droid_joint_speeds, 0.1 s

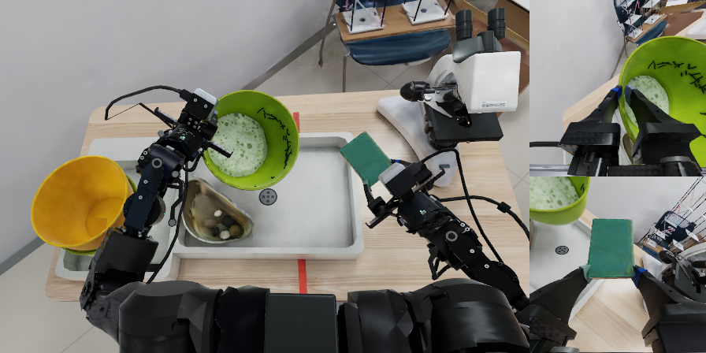R joints -19 57 -12 116 27 -2 -3, 305 -151 223, 83 40 -40, 53 -79 31, 55. L joints -27 -45 19 100 -32 -8 40, 421 185 284, 85 -26 -45, -43 -84 -34, 5. Camera -4 10 864, 43 9 -90, 2 -100 -9

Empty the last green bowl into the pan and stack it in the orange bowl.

[1.04, -0.11, -0.40, 0.28, 0.31, 0.37, -1.31, 0.87, 0.22, 0.18, 0.23, 0.44, 0.83, 0.61, -0.06, 1.00]
